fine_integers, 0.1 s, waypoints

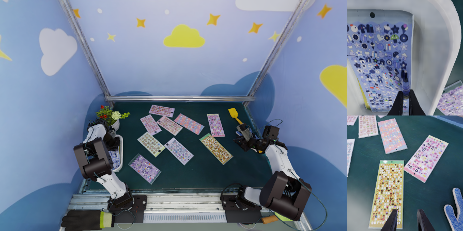R 304 -322 151, 61 44 -66, 58 -82 -1, 28. L 282 420 59, -1 -8 -100, 24 -97 8, 9. Camera -123 65 893, 64 -1 -77, 0 -100 1
30431,-32178,15075,-25274,-7951,-11343,2817,28213,42016,5932,30374,3622,-276,877

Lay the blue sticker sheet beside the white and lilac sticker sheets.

30395,-32142,15087,-25182,-7976,-11351,2766,28199,42366,6621,30422,3537,-16,176
